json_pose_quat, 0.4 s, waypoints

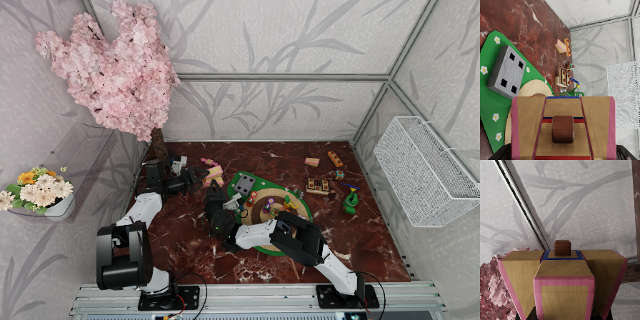R 343 165 176, 98 16 12, 6 33 -94, 31. L 366 197 189, 46 -85 -26, -7 -33 94, 68. Camera -128 68 882, 64 -1 -77, -1 -100 0
{"right": {"position": [0.343, 0.165, 0.176], "rotation": [0.639, -0.429, 0.508, -0.387], "gripper": 0.031}, "left": {"position": [0.366, 0.197, 0.189], "rotation": [0.568, 0.787, 0.108, 0.214], "gripper": 0.068}}

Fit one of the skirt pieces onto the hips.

{"right": {"position": [0.338, 0.166, 0.171], "rotation": [0.631, -0.427, 0.513, -0.395], "gripper": 0.000}, "left": {"position": [0.377, 0.206, 0.193], "rotation": [0.554, 0.784, 0.116, 0.255], "gripper": 0.029}}
